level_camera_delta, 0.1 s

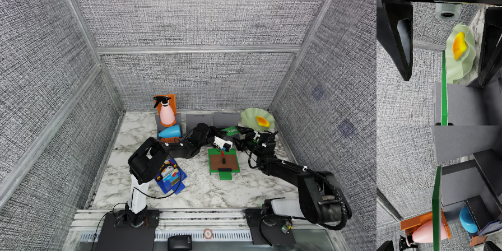R 252 671 528, -50 19 84, -8 96 -27, 73. L 189 665 527, 86 20 47, -6 95 -29, 4. Camera 856, -1 75 66, 100 2 0

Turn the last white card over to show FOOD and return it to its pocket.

R500500500500500500501 L500499500453490475496
